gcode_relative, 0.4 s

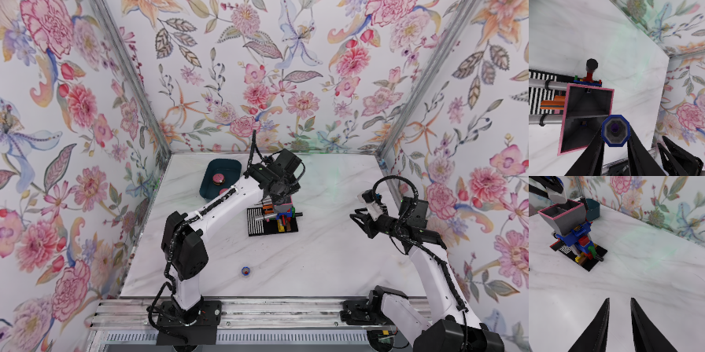R 270 -257 187, 64 51 -57, 63 -78 0, 27. L 346 -23 233, 47 -36 -81, 24 -83 51, 28. Camera -124 71 882, 63 -1 -77, 0 -100 1

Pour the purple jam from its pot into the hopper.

T1 G91 G1 X0.0 Y0.0 Z0.0 A0.0 B0.0 C0.0 S27.2
T2 G91 G1 X2.9 Y3.2 Z-3.4 A-11.7 B8.7 C-1.3 S0.0
